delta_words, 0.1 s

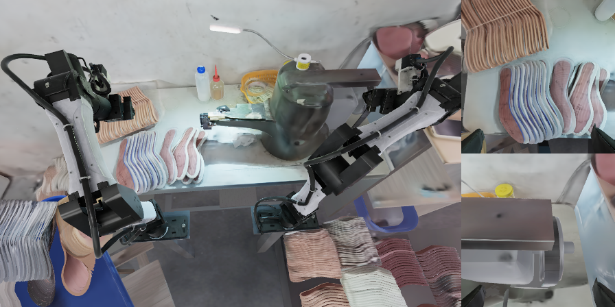R 443 519 491, -6 55 83, 100 0 7, 92. L -336 540 437, -2 87 50, 99 -4 12, 90. Camera 838, 0 87 49, 100 0 0

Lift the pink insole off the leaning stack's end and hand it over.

L left 14 down 27 near 13 tipaway 4 tipright 6 close 3
